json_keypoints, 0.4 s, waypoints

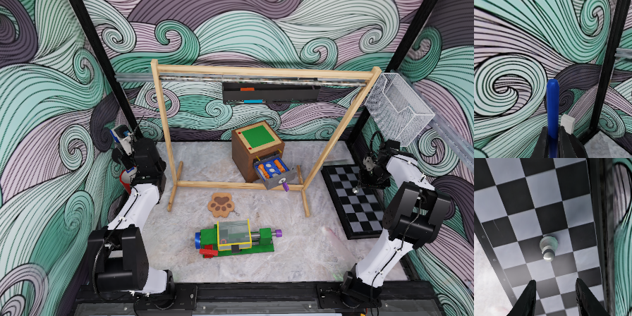R 378 -466 112, 22 -9 -97, -17 -98 6, 37. L 400 466 344, 56 83 1, 83 -56 0, 9. Camera -128 68 888, 65 0 -76, -1 -100 0
{"right": {"points": [351.1, -455.1, 228.5, 382.4, -438.3, 110.5, 372.8, -494.1, 113.6]}, "left": {"points": [333.0, 366.4, 342.6, 412.1, 457.7, 344.3, 388.5, 473.7, 344.3]}}

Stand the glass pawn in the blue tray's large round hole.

{"right": {"points": [355.1, -455.6, 232.1, 389.8, -434.0, 115.8, 380.3, -489.6, 116.3]}, "left": {"points": [332.6, 366.6, 343.9, 408.4, 460.1, 345.2, 391.8, 471.4, 345.3]}}
